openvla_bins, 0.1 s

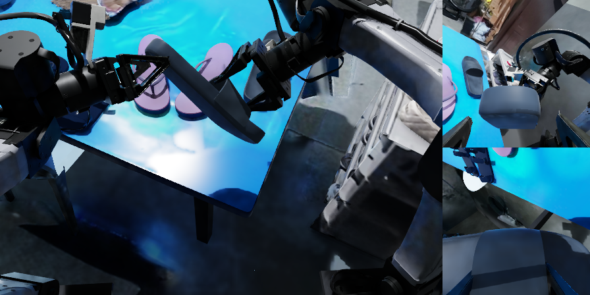R 21 -97 648, -77 43 47, 62 68 40, 67. L -112 -132 577, 84 -40 37, 47 18 -86, 91. Camera 729, 4 -50 -86

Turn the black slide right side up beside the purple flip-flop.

131 127 132 140 133 123 72 122 130 126 128 128 129 254
